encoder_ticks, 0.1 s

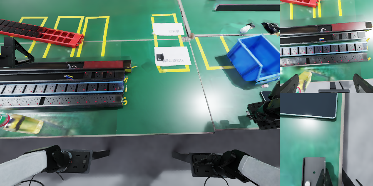R joints -33 77 34 -26 24 46, 186 -510 51, 7 -52 -85, -99 -12 -1, 2. L joints 13 76 97 -84 5 12, 269 355 319, 47 1 -88, -1 -100 -2, 95. Camera 59 1 563, 42 2 -91, 3 -100 -1
1677,2923,2434,1757,2318,2567,2,2196,2909,3157,1090,2109,2189,95

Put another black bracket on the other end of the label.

1688,2907,2449,1712,2331,2587,0,2196,2909,3157,1090,2109,2189,95
